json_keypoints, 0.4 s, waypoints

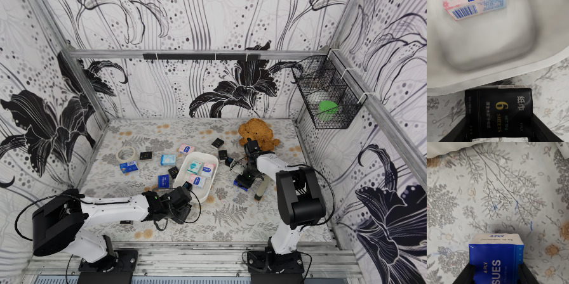R 317 -209 47, 16 23 -96, 84 -54 1, 43. L 184 54 39, 35 -21 -91, -52 -85 0, 57. Camera -142 -84 888, 63 1 -77, 1 -100 0
{"right": {"points": [298.1, -236.3, 161.8, 290.5, -191.9, 46.2, 343.7, -225.8, 46.9]}, "left": {"points": [142.0, 79.1, 149.2, 163.7, 21.3, 39.3, 203.8, 87.1, 39.6]}}

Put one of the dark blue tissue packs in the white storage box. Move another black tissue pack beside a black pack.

{"right": {"points": [291.0, -237.2, 191.3, 287.2, -195.7, 76.0, 330.3, -222.6, 76.0]}, "left": {"points": [131.7, 81.9, 204.8, 156.0, 30.2, 94.8, 188.4, 83.5, 94.5]}}
